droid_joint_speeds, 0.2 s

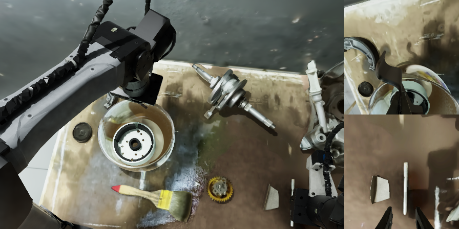R joints -17 65 35 -49 -4 -19, 192 -277 63, 20 1 -98, 5 -100 0, 34. L joints -20 101 81 -62 -9 -16, 342 134 126, 18 11 -98, -4 -99 -11, 4. Camera 93 -5 700, 35 8 -93, 22 -97 0

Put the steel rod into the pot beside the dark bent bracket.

[0.00, 0.00, 0.00, 0.00, 0.00, 0.00, 0.65, 0.00, -0.20, -0.11, -0.18, -0.06, 0.71, 1.00]
